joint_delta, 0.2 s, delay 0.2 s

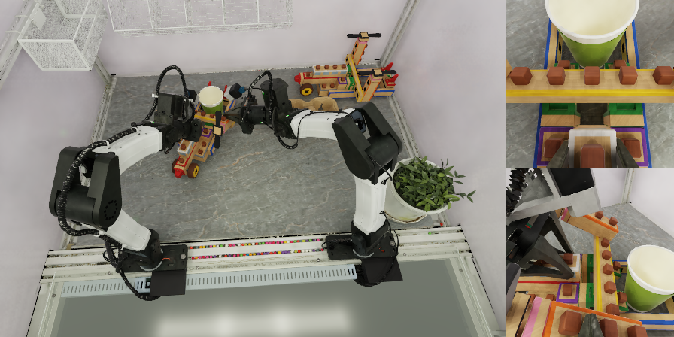R joints 33 113 69 21 -35 -15, 398 69 156, 32 89 -32, 94 -34 0, 0. L joints -16 90 53 -9 3 3, 399 179 108, 63 -24 -74, -35 -94 0, 31. Camera -163 7 844, 47 -1 -88, -6 -100 -2

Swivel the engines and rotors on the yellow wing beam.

R556449401579598405500 L500500500500500500469
